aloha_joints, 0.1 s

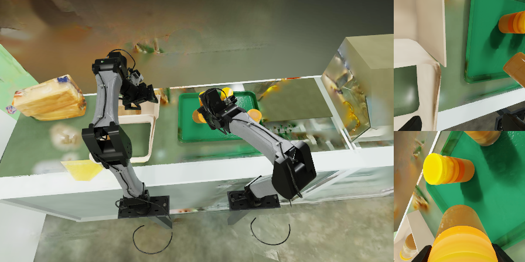R joints 32 78 62 -34 14 81, 332 -64 172, 64 13 -76, -59 -55 -59, 58. L joints 4 105 112 -88 23 -2, 363 187 227, 15 -37 -92, 3 -92 38, 81. Camera -175 2 897, 50 -1 -86, -6 -100 -2
[0.063, 1.836, 1.959, -1.545, 0.404, -0.029, 0.88, 0.561, 1.366, 1.084, -0.599, 0.247, 1.412, 0.63]

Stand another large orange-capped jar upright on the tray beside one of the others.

[0.094, 1.919, 1.965, -1.576, 0.309, 0.187, 0.87, 0.478, 1.410, 1.188, -0.707, 0.198, 1.326, 0.52]
